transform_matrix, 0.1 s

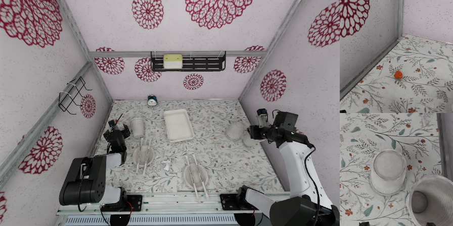R 308 -402 212, 65 -8 -75, 1 -99 11, 53. L 382 397 126, 87 44 -24, 45 -89 -1, 91. Camera -54 60 800, 64 -1 -77, -1 -100 0
right matrix: 0.757 0.008 0.653 0.308 0.075 -0.994 -0.076 -0.402 0.649 0.106 -0.754 0.212; gripper: 0.053
left matrix: 0.219 0.449 0.866 0.382 0.094 -0.893 0.439 0.397 0.971 -0.015 -0.238 0.126; gripper: 0.091

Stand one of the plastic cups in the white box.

right matrix: 0.882 0.108 0.459 0.286 0.137 -0.990 -0.031 -0.427 0.452 0.090 -0.888 0.227; gripper: 0.041
